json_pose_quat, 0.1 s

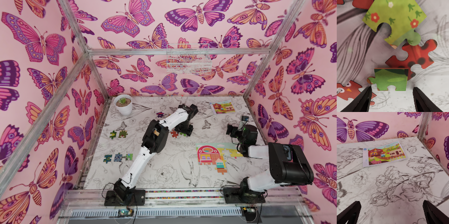R 379 -357 94, 90 -13 -42, -16 -99 -3, 92. L 375 -22 17, 2 -1 -100, -43 -90 0, 62. Camera -137 90 879, 63 -1 -77, -2 -100 0
{"right": {"position": [0.379, -0.357, 0.094], "rotation": [0.031, 0.839, -0.073, 0.538], "gripper": 0.092}, "left": {"position": [0.375, -0.022, 0.017], "rotation": [0.004, 0.975, -0.222, 0.010], "gripper": 0.062}}

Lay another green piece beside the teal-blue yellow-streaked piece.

{"left": {"position": [0.372, -0.023, 0.004], "rotation": [0.002, 0.976, -0.219, 0.004]}}
